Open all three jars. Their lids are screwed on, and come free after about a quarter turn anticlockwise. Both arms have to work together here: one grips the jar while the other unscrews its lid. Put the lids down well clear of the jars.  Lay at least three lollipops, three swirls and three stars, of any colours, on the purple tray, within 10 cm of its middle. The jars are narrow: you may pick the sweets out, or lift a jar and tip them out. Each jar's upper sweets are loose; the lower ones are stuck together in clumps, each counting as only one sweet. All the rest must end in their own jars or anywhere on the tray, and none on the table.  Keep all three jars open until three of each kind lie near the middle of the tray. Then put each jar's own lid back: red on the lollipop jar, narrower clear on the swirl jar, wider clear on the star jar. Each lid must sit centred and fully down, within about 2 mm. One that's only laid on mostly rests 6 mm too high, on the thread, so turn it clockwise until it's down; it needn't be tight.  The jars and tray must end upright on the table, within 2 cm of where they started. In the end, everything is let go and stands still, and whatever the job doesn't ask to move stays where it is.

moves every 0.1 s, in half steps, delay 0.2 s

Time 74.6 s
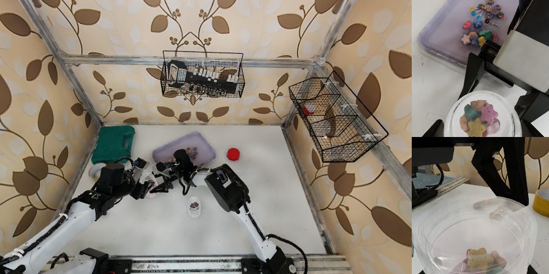C550 R442695338410508456456501590065 L443683339541568561584498446067

L509524476481518514490
L510526473486534511490
L508528471489546508490
L509532468488558504490
L508532467487562502490
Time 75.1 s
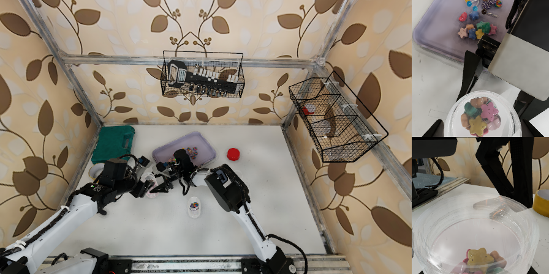C550 R442695338411508456456501590065 L443684339540574554580501440067

L506528471488560501490
L502522473488556501490
L500518480490542503490
L496516488491528502490
L498512491496516501490
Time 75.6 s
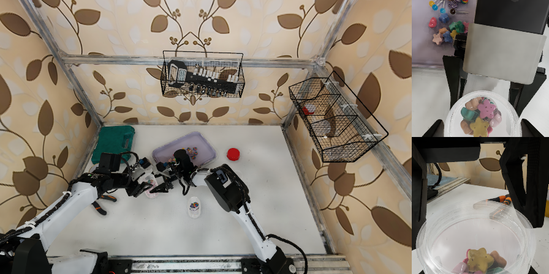C550 R442695338411508456456501590065 L444685339555575538557500418067

L502506496499510498490
L502506496497506500532
L500506497497504500532
L501508494494502499523
L501512492493502498500
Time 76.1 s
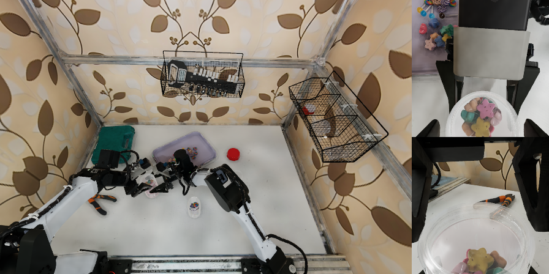C550 R442695338411508456456501590065 L444685339558574533549501413086

L502514489492500499500
L502514489492500499500
L502514489492500499500
L502512489492500499500
L503510490494500499500
L501508492
